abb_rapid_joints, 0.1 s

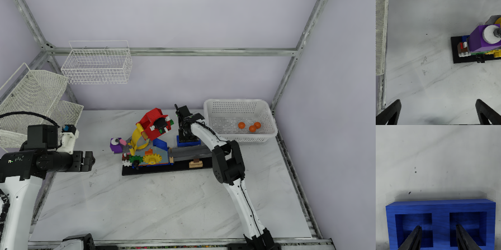R joints 27 147 131 -56 7 21, 521 -65 23, 34 3 -94, 8 -100 0, 43. L joints 7 63 79 -75 4 5, 249 323 267, 52 -1 -86, 0 -100 1, 93. Camera -120 -41 891, 65 -2 -76, -2 -100 1
T_ROB_R: MoveAbsJ [26.9,147.0,131.4,-55.8,7.1,21.1], vmax, fine, tool0;
T_ROB_R: g_MoveTo 43.2;
T_ROB_L: MoveAbsJ [6.7,63.5,79.2,-74.5,3.7,5.3], vmax, fine, tool0;
T_ROB_L: g_MoveTo 93.4;

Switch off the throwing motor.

T_ROB_R: g_MoveTo 40.4;
T_ROB_L: g_MoveTo 93.6;
